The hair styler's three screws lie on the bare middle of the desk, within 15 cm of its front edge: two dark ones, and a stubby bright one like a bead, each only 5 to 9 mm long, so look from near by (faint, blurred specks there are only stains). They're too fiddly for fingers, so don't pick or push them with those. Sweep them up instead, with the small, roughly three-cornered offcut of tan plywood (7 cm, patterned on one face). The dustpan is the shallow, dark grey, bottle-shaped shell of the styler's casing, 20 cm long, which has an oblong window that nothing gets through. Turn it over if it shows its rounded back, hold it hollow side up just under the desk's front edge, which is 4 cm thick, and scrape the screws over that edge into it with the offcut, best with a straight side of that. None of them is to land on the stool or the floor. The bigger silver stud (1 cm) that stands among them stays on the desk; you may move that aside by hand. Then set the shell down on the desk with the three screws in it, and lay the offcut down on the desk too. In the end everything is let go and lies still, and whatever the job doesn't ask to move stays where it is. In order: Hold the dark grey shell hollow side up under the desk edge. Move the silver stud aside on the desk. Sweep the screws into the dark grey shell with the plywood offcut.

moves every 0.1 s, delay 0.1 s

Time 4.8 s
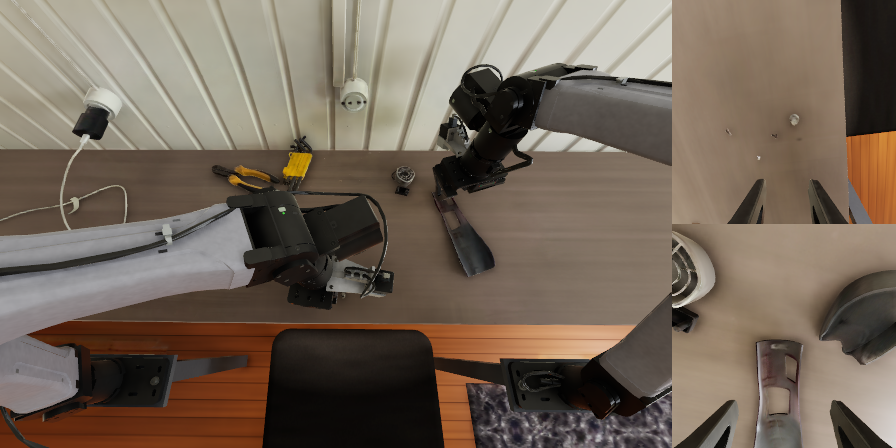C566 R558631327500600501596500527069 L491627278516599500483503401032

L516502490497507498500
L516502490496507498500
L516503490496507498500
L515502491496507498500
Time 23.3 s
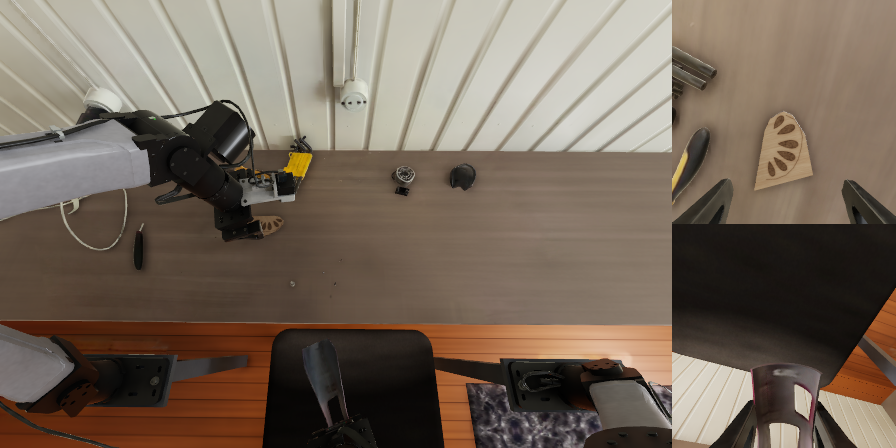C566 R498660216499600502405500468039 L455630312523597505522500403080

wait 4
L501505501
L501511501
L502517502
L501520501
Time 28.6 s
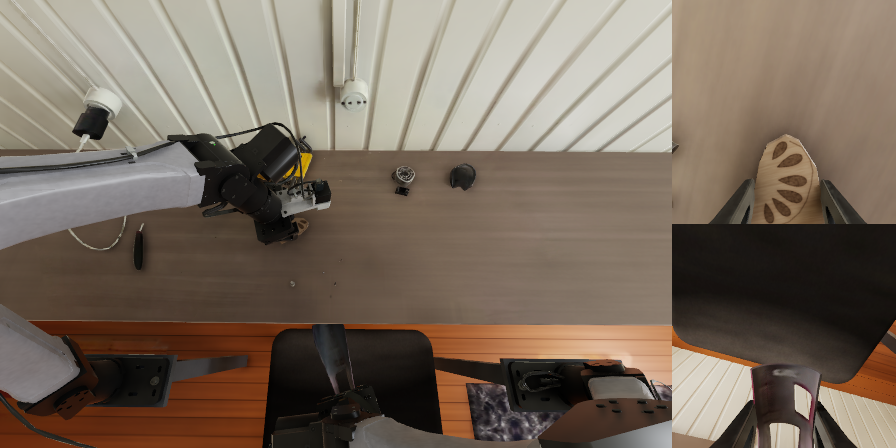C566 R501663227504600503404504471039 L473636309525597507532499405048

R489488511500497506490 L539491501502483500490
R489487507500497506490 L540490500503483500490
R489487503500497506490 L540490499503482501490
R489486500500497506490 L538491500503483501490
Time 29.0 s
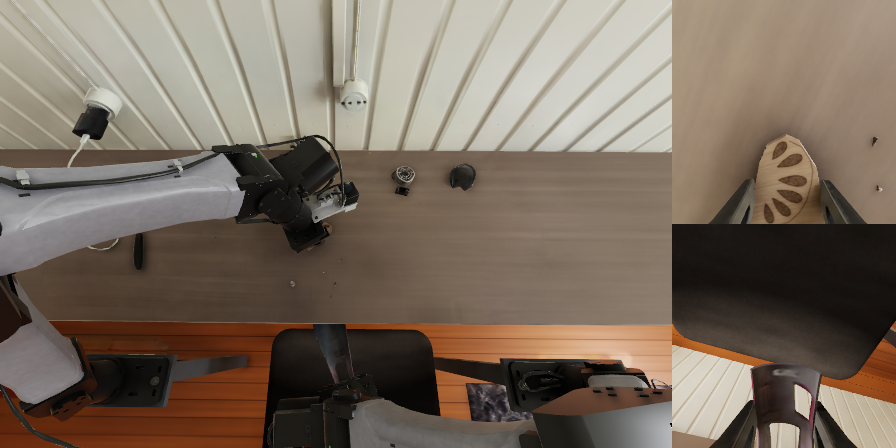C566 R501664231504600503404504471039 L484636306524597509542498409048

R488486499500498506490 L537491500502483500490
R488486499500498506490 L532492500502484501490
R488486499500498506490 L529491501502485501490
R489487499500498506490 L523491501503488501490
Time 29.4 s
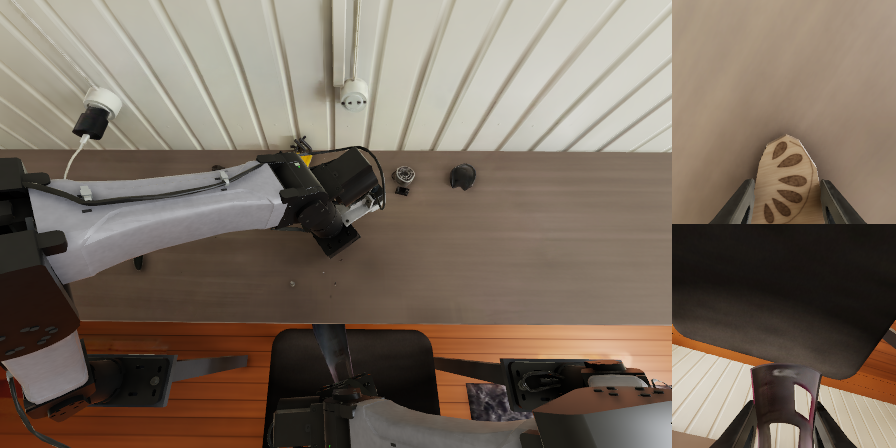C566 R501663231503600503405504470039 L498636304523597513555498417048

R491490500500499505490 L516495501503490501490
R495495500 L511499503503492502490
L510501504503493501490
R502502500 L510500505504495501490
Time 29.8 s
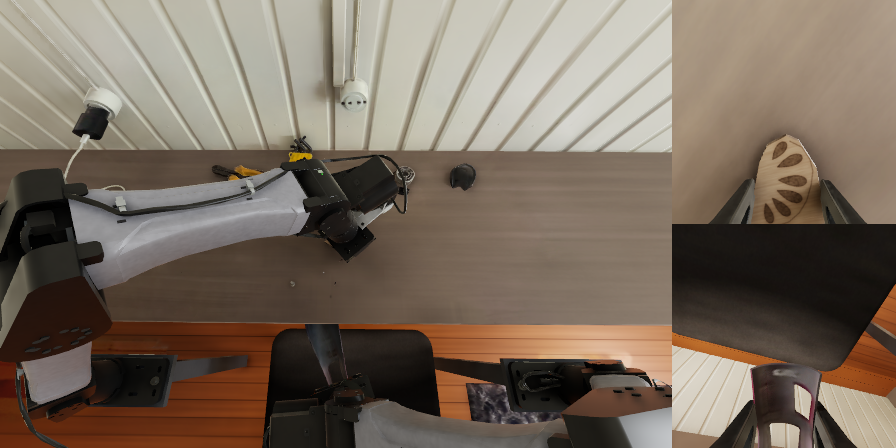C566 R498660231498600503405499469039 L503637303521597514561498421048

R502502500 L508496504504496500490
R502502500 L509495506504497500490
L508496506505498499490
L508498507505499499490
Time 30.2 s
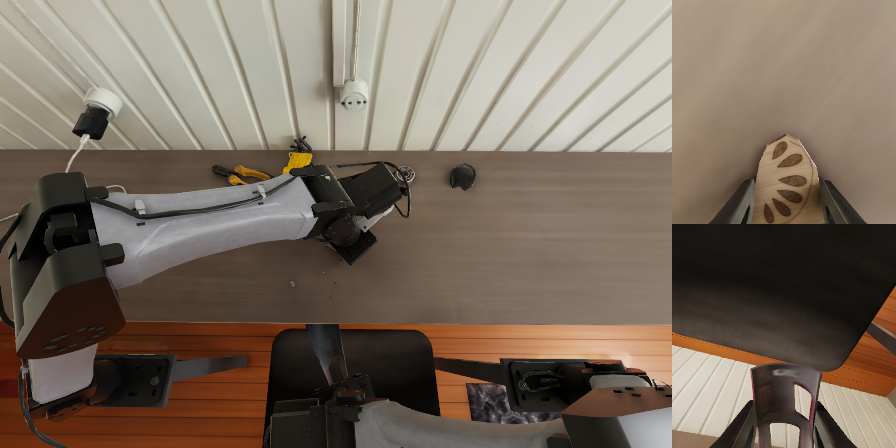C566 R498660231498600503405499469039 L503640303519597514564498423048

L506500506505499499490
L506500506504499499490
L505500505504499500490
L504500504504499500490
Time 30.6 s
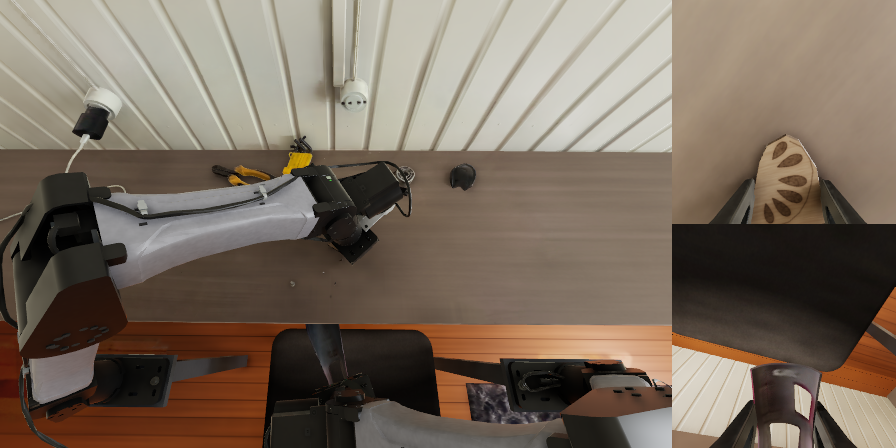C566 R498660231498600503405499469039 L504640303520597515564498423048

L504500504504499500490
L504500505504499500490
L504500504504500501490
L503500504503500501490
L503499503
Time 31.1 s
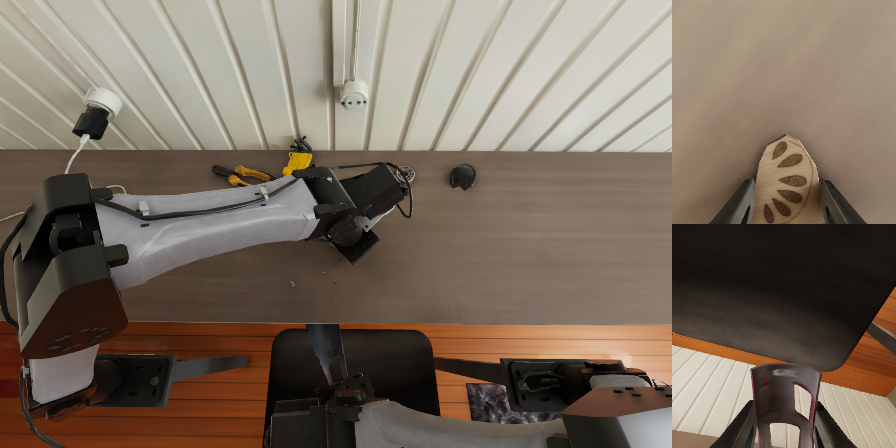C566 R498660231498600503405499469039 L504640303519597516565500424048

L503499503
L503499503
L502499502
hold
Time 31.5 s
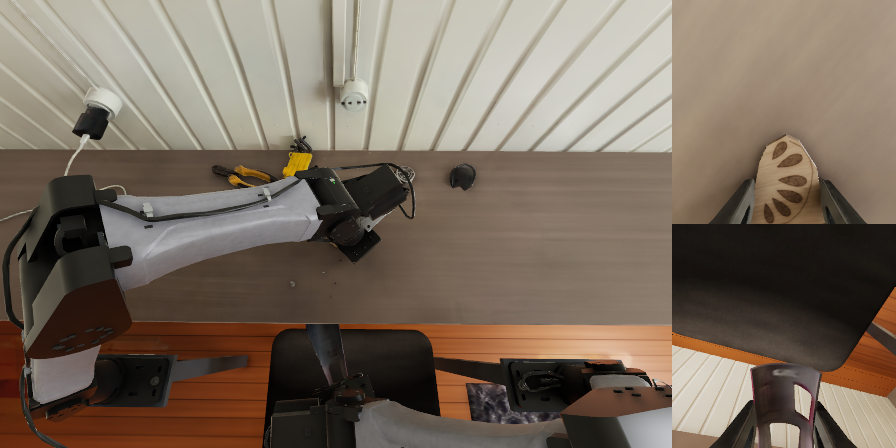C566 R498660231498600503405499469039 L505640304519596518565501424048

hold
hold
L496500495500500500506
L492500491
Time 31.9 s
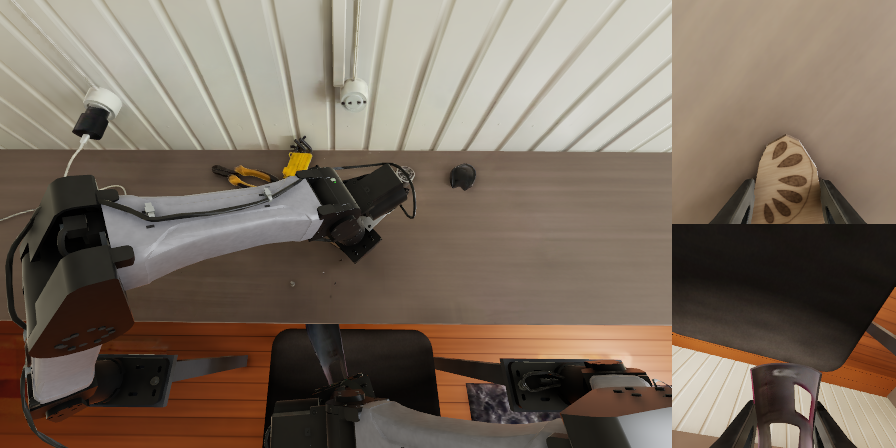C566 R498660231498600503405499469039 L505640304519596518565501424048

L488500485
L484500479499500501500
L481499474498500502500
L479499470497499502500
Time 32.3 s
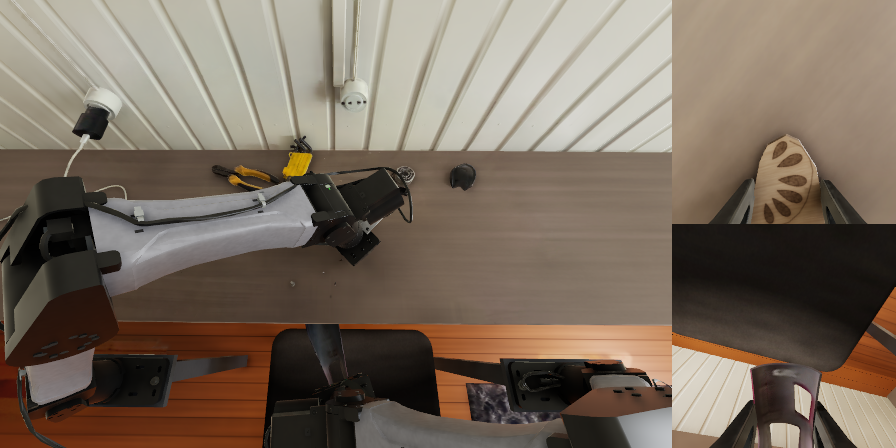C566 R498660231498600503405499469039 L505640303521595521565502424048

L478499473497493503500
L478498478497486502500
L478497483497480502500
L476497484497476502500
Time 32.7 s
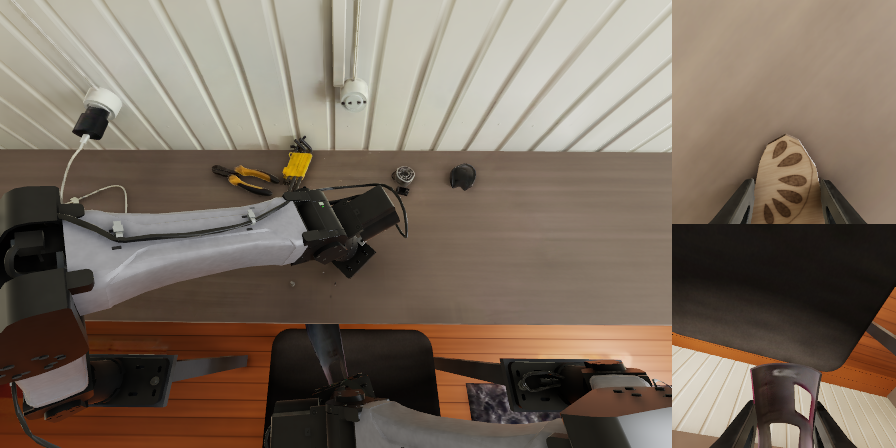C566 R498660231498600503405499469039 L502640298521596521568502427048

L475497484497474502500
L474496483496473502500
L475496478496478503500
L475495472496484503500
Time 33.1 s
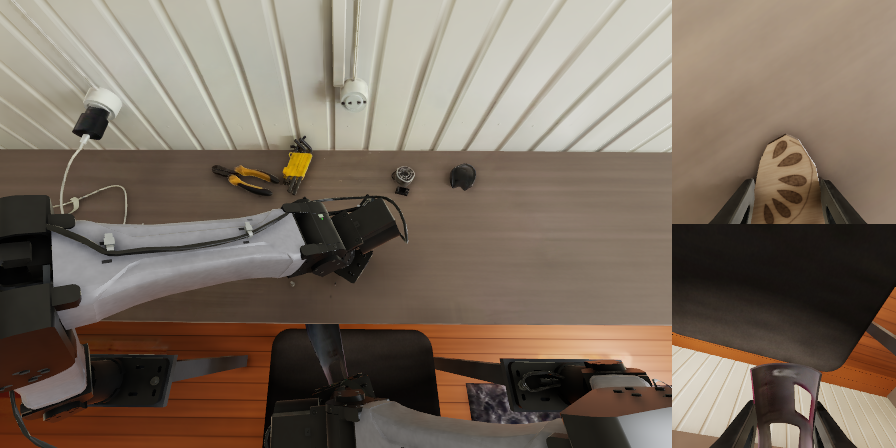C566 R498660231498600503405499469039 L500640296516595526585500447048

L477497469496490504500
L478497467496494504500
L480496468496496503500
L479495468496497503500
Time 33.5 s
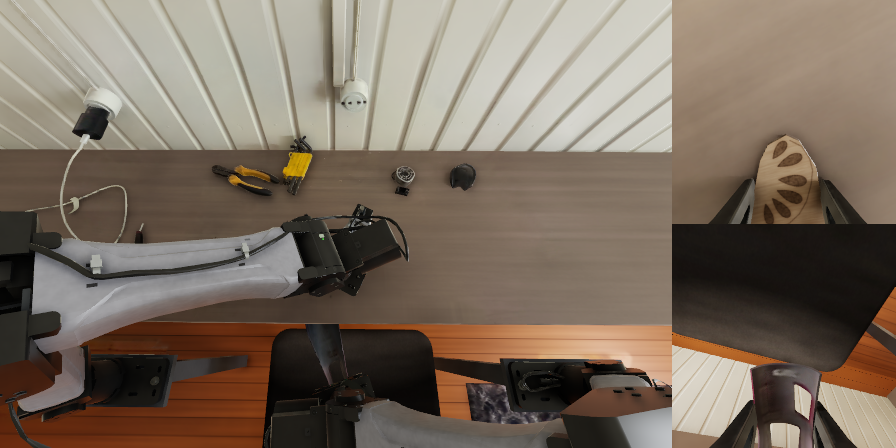C566 R498660231498600503405499469039 L498640289513595528589501455048

L480495467496498503500
L481495467496499503500
L481494468497499503500
L481494468497499502500
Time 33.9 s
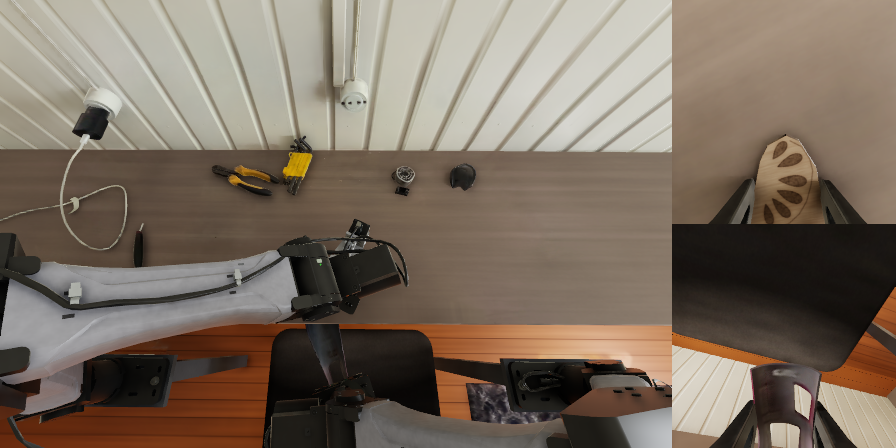C566 R498660231498600503405499469039 L497640282512595527590501456048

L481493471497499502500
L482493475497499502500
L483494479497499502500
L483494480497499502500
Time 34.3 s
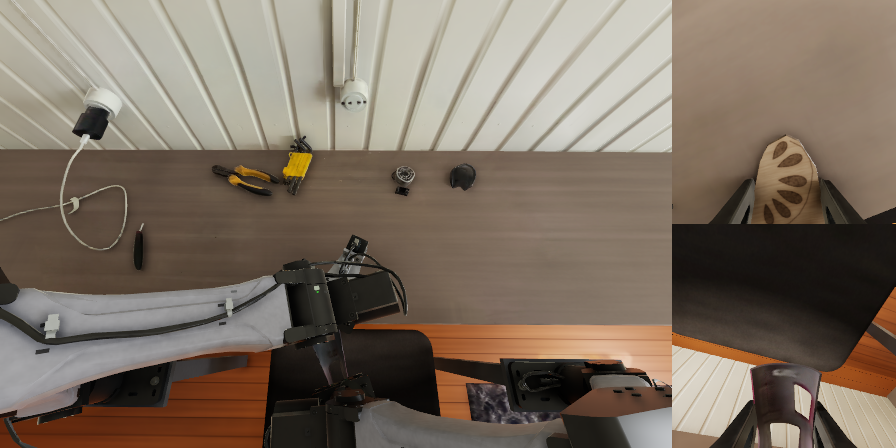C566 R498660231498600503405499469039 L496640275512596527590501456048

L483495479497499502500
L483494478497499502500
L484495483497500502500
L484497485497500502500
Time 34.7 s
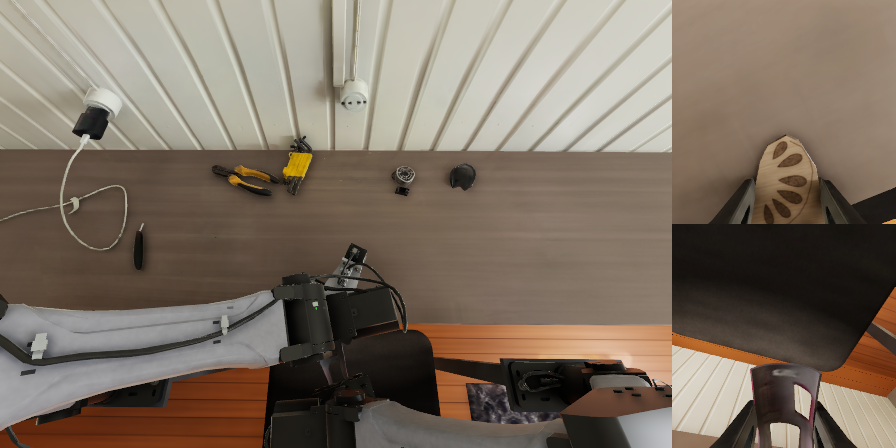C566 R498660231498600503405499469039 L495640271512595527590501456048

L484498486497500502500
L484498484497500502500
L484498483497500502500
L484498482497500502500
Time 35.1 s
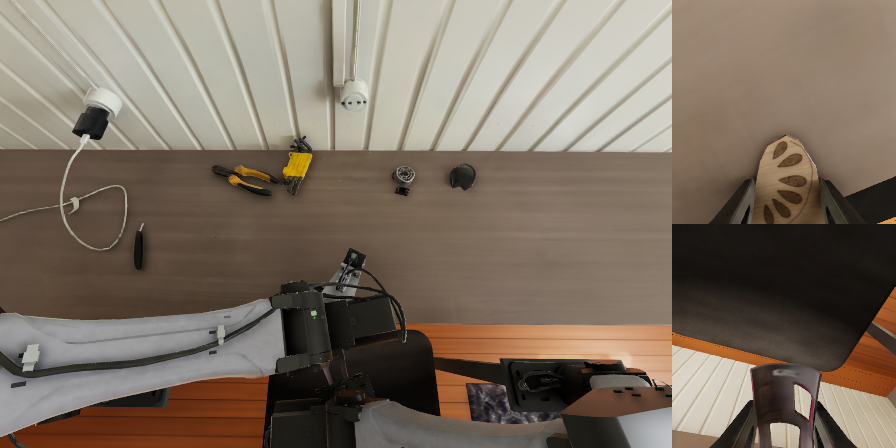C566 R498660231498600503405499469039 L494640269512595527590501456048

L485497483497500502500
L485498485497500502500
L485497488497500502500
L485498490496500502500
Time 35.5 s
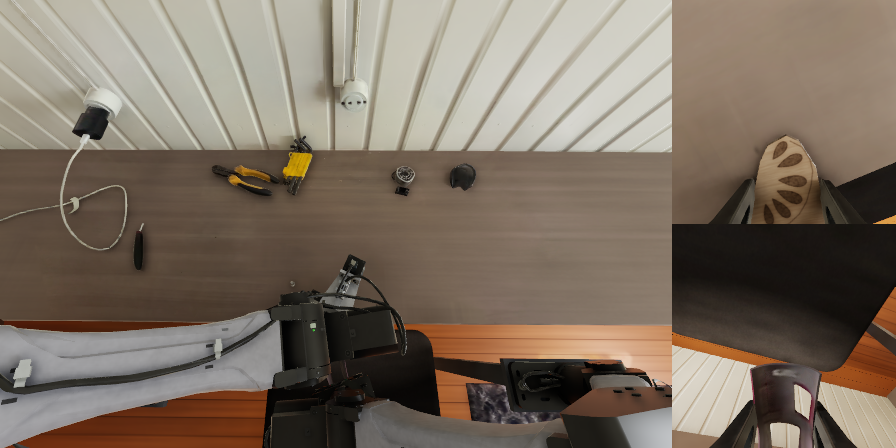C566 R498660231498600503405499469039 L494640267512595528590501457048

L485497491496500502500
L500500500500500500500
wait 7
R500500492 L498492500
R500500485 L497484501
R500500474 L493470502
R499500462 L490456503
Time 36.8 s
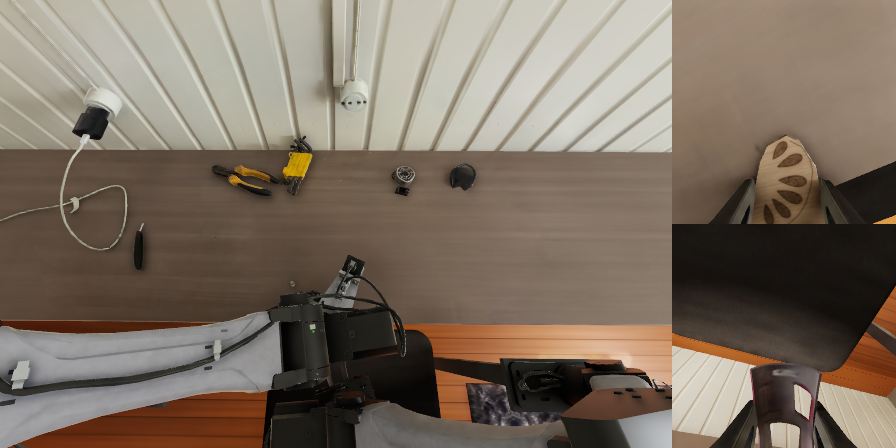C566 R498660230498600503405499469039 L494640267511595528590502457048

R499500467 L493455504
R497492468 L486454509500500496500
R496484470500503499490 L474460513500501497500
R497483476500503499490 L472470513
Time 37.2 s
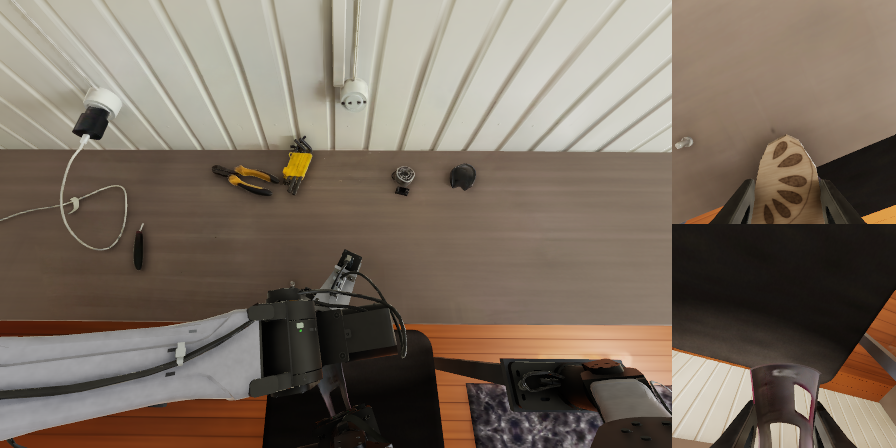C566 R499659219497600502406498467039 L491631267511595528590502457048

R501473484500502498490 L464481513
R506464494501502496490 L462491511498502501500
R504452499501503497490 L458496512497502501500
R501441499 L460493515497502499500
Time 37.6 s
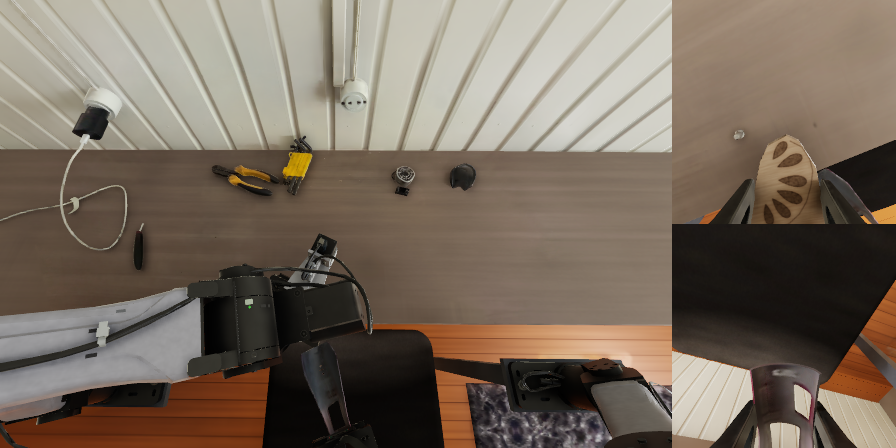C566 R498655214499600503405500468039 L481628271509596528591504458048

R501434499 L463491515498502497500
R502433499 L465491514498503497500
R508439509500503499490 L467493513499504496500
R514445518500505498490 L469494513499504496500
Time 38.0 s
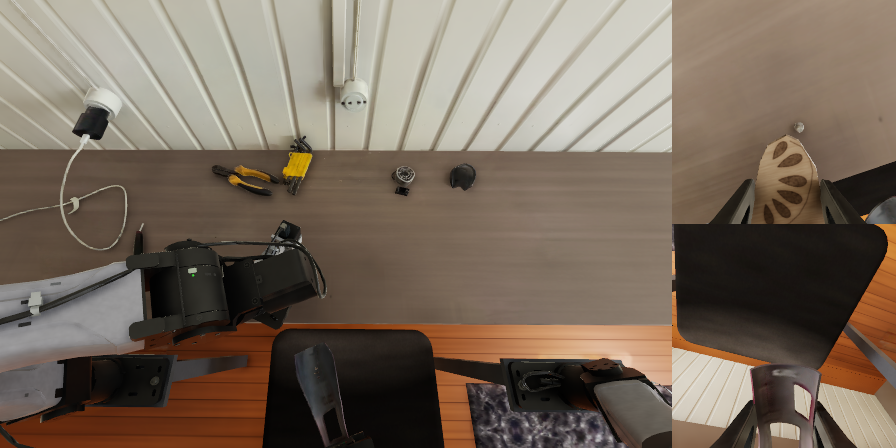C566 R497640214497600502405498469039 L466627276506597525591505460048

R517451523500506498490 L472495512499504496500
R518462533500509499490 L484499509499504495500
R517473539499511500490 L493504505500504495500
R520482543499512499490 L499508502500504495500
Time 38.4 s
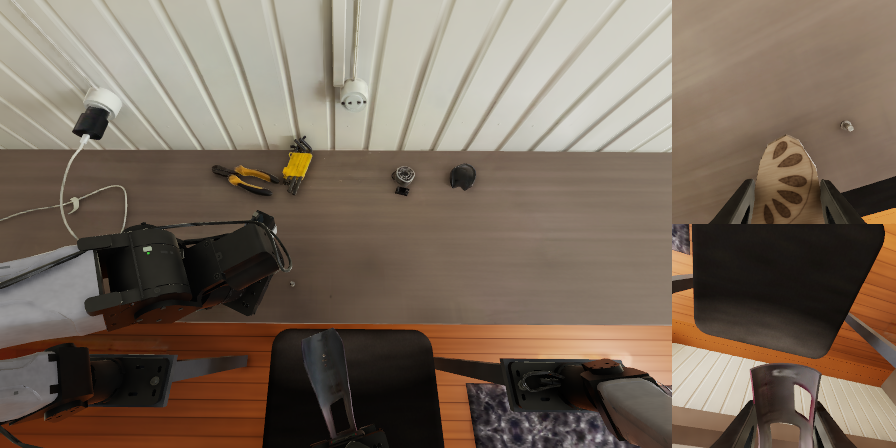C566 R499631219498600503404499473039 L457628280505597524591505460048

R523490544499512498490 L502508502500503495500
R522492542499511499490 L504507503501502494500
R520492540499510500490 L505508503501502494500
R516490539499509502490 L504510502500501495500
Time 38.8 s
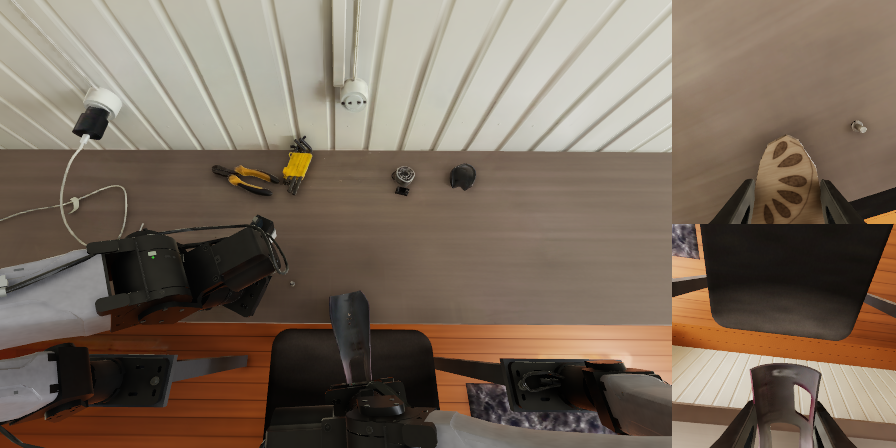C566 R506630236502600503401502490039 L456632280506597524590504458048

R513490539499509504490 L504511502500501496500
R512491539499508504490 L504512503500501496500
R512491539499508505490 L503514502500501497500
R510491540499508505490 L503513502500501497500
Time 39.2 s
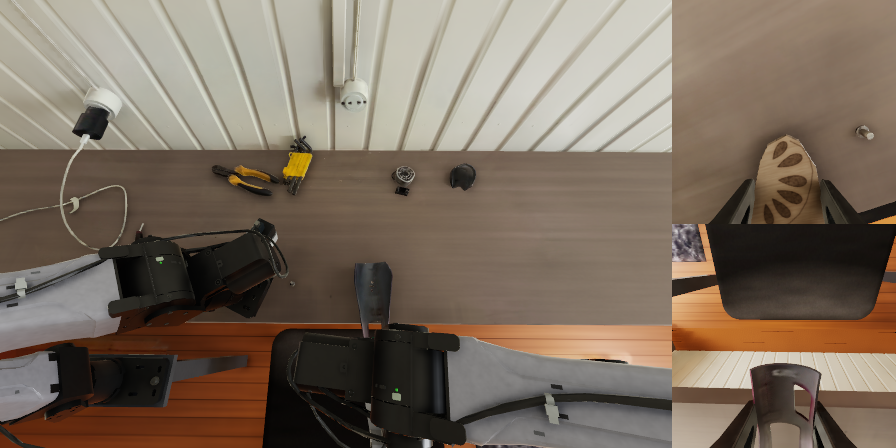C566 R512630250504600502400504503039 L456635280508597524590503457048

R511492539499508505490 L504512502500501497500
R510492539499508505490 L504508502500501497500
R511492539498508505490 L503504502500501497500
R510492538498508505490 L503501502500501497500
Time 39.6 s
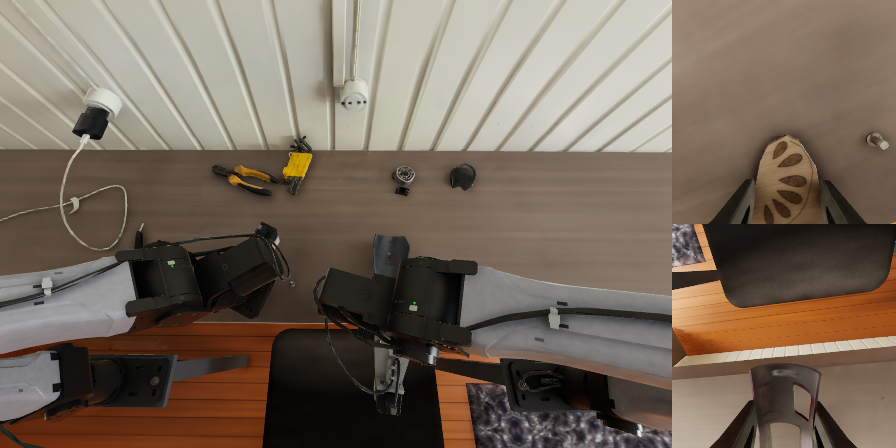C566 R517631264504600502401503515039 L456639280508597524590503457048

R510495537498508505490 L502501501
R509498533499506505490
R506500525499504504490
R502506516498502504490
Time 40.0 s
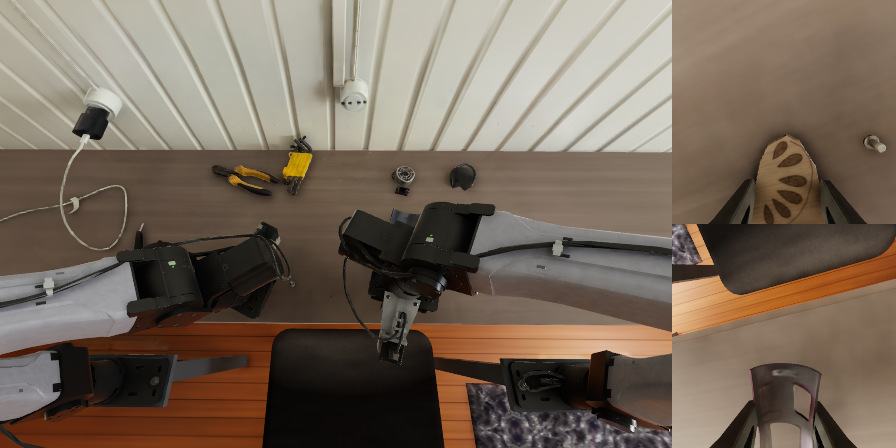C566 R522631277502600502404502527039 L456639280509597525590503457048

R499511508498500503490
R498513503498500503490 L501498501
R497515500498499502490 L501498500
R496514500498499502490
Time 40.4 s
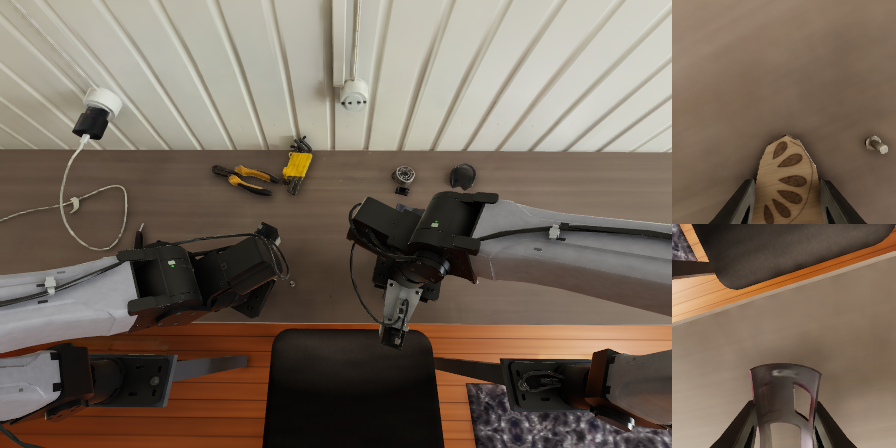C566 R523633280501600502404500529039 L457640280510597524590502457048

R495513500498499502490
R496510500498499502490
R497509499497499502490
R497510499497499502490
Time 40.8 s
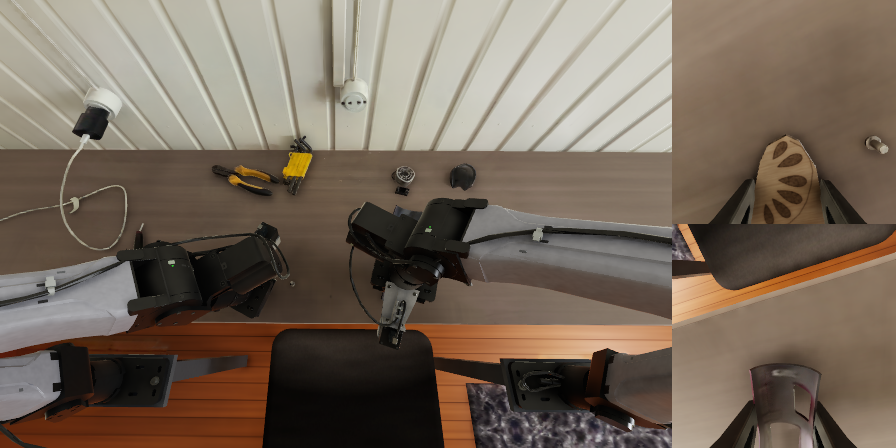C566 R523637281501600502404500529039 L457640280510597524590502457048

R498511499497499501490
R498511499
R498508498
R497505499
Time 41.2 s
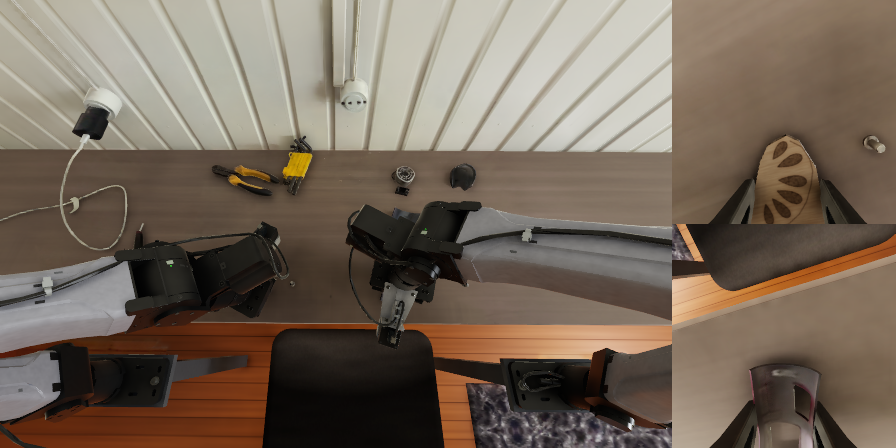C566 R523639281501600502404500529039 L457639280510597524590501457048

R498503498
R498503498
R498503498
R498503498
R499502498
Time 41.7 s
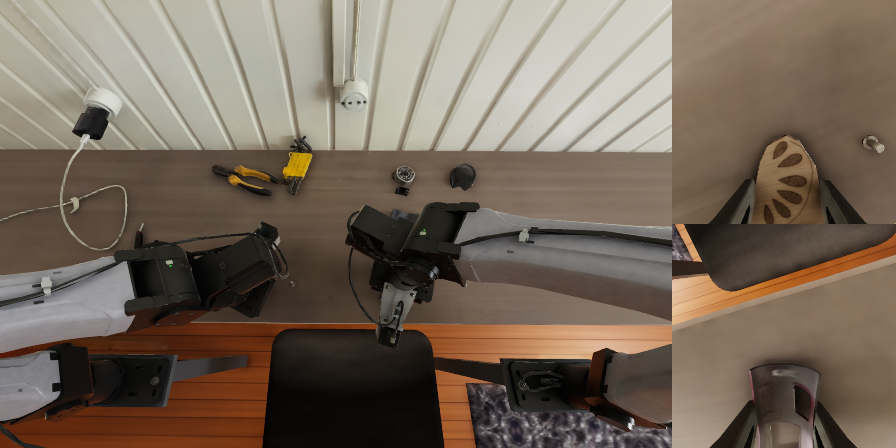C566 R523640281500600502404500528039 L457639280510597524590501457048

hold
hold
hold
hold
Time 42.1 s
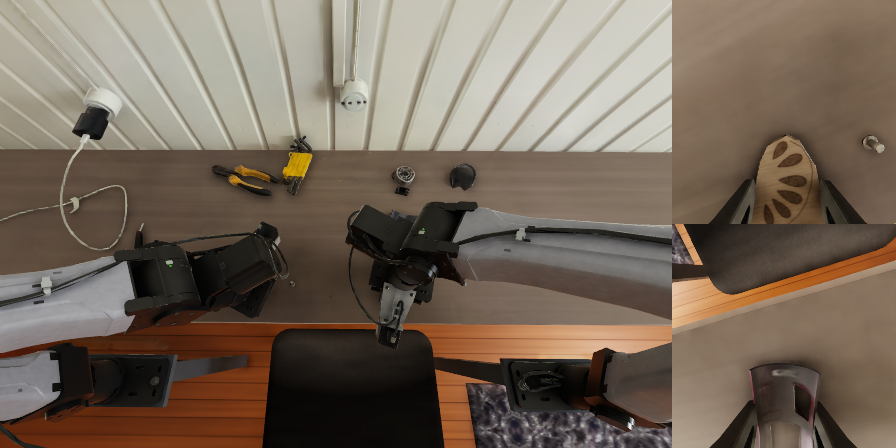C566 R523640280500600500404500528039 L457639280510597524590501457048

R500499501500500500532 L499500500500500500533
R500499501501500500532 L499499500500500500533
R500498501501500500528 L500499500500500500519
R500498500 L500499500
